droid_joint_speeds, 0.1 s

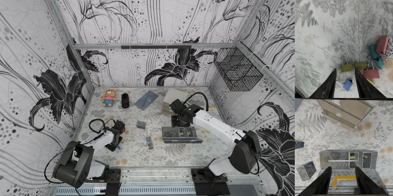R joints 35 87 70 -59 10 36, 273 -147 151, 31 0 -95, -2 -100 0, 56. L joints -19 77 30 -41 -12 -80, 186 284 18, 13 22 -97, 87 -49 0, 43. Camera -123 51 882, 64 0 -76, -1 -100 0

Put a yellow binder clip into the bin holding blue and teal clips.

[0.00, 0.00, 0.00, 0.00, 0.00, 0.00, 0.40, 0.02, -0.04, 0.00, -0.10, 0.00, 0.04, 0.56]
